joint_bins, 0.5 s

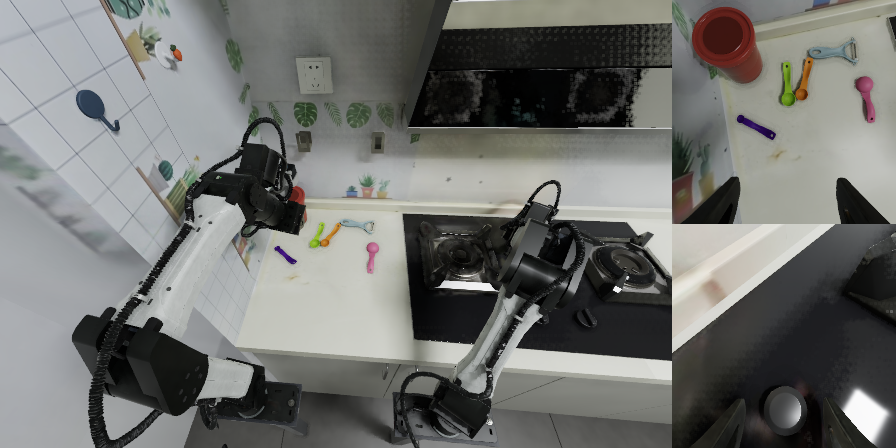R joints -31 132 88 4 14 12, 488 -549 21, 51 -58 -64, -76 -66 -1, 56. L joints -8 80 83 -61 2 4, 339 155 242, 52 -12 -85, -22 -98 0, 67. Camera -84 -16 718, 65 9 -75, 8 -100 -4

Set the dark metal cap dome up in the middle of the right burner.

128 129 127 132 129 128 0 128 128 128 128 128 128 183
